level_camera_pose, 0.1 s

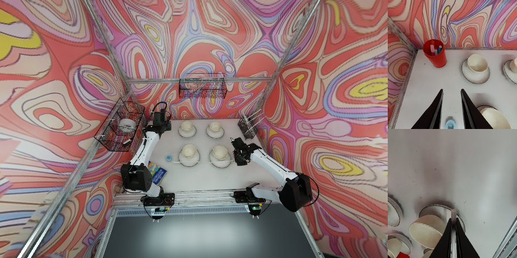R 321 780 354, 11 97 21, 7 20 -98, 7. L -210 618 566, -3 64 77, 100 0 4, 30. Camera 882, 0 76 64, 100 0 0
R580695338511597521507520402007 L447654392497564577600500504030

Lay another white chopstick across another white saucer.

R579704339508598518506518402000
